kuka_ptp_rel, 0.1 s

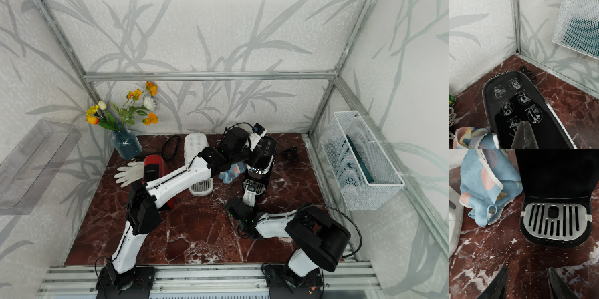R joints 47 88 26 14 39 48, 291 -147 56, 81 -5 -58, -19 -97 -17, 40. L joints -51 126 121 -21 -1 0, 399 -197 283, 56 -70 -43, -78 -63 0, 0. Camera -120 -58 903, 64 0 -77, -1 -100 -1

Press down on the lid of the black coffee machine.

R: PTP_REL {A1 -1.63, A2 -2.27, A3 -2.31, A4 1.44, A5 -0.80, A6 0.80}
R: GRIP(35.7)
L: PTP_REL {A1 0.02, A2 -0.02, A3 -0.05, A4 0.00, A5 0.03, A6 0.01}
